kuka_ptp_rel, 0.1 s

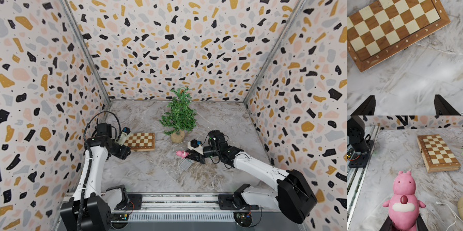R joints 33 71 37 -6 -47 -29, 195 -30 154, 4 89 -45, 100 -6 -2, 27. L joints 13 63 52 -62 14 36, 224 312 140, 35 -19 -92, -43 -90 2, 66. Camera -130 67 873, 64 -3 -77, 0 -100 4

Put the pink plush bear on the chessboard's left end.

R: PTP_REL {A1 -0.23, A2 -0.08, A3 0.02, A4 -0.25, A5 -0.12, A6 -0.34}
R: GRIP(21.5)
L: PTP_REL {A1 -0.31, A2 -1.18, A3 0.02, A4 -0.69, A5 2.84, A6 2.47}
L: GRIP(64.7)
